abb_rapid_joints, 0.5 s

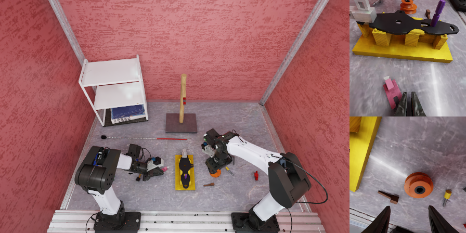R joints 33 95 63 -61 -3 -1, 223 -151 72, -7 2 -100, 54 -84 -5, 56. L joints -9 100 30 -5 58 66, 221 124 19, 0 -86 -52, -99 -6 10, 7. Camera -116 57 901, 63 0 -77, 1 -100 1
T_ROB_R: MoveAbsJ [32.7,94.7,63.4,-61.3,-3.5,-0.7], vmax, fine, tool0;
T_ROB_R: g_MoveTo 55.8;
T_ROB_L: MoveAbsJ [-9.4,99.6,29.5,-4.7,57.8,66.0], vmax, fine, tool0;
T_ROB_L: g_MoveTo 6.6;

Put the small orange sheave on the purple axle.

T_ROB_R: MoveAbsJ [31.1,94.3,63.0,-58.8,-1.1,0.7], vmax, fine, tool0;
T_ROB_R: g_MoveTo 56.7;
T_ROB_L: MoveAbsJ [-9.2,96.3,29.3,-4.4,64.2,69.6], vmax, fine, tool0;
T_ROB_L: g_MoveTo 7.1;
